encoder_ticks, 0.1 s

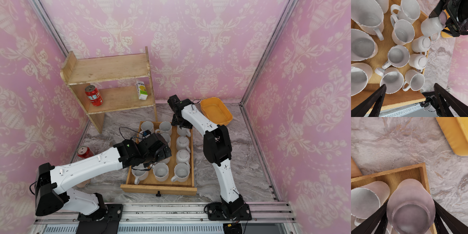R joints 30 128 117 -67 14 43, 439 -100 123, 29 -10 -95, -26 -97 3, 76. L joints -59 83 70 -48 -11 -73, 212 17 194, 43 -32 -84, 20 -88 43, 94. Camera -125 -55 890, 63 0 -77, 0 -100 -1
2393,3501,3383,1280,2204,2536,76,1381,2990,2849,1506,1918,1214,94

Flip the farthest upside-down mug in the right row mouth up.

2382,3475,3489,1211,2161,2547,62,1407,2951,2799,1611,1955,1220,94
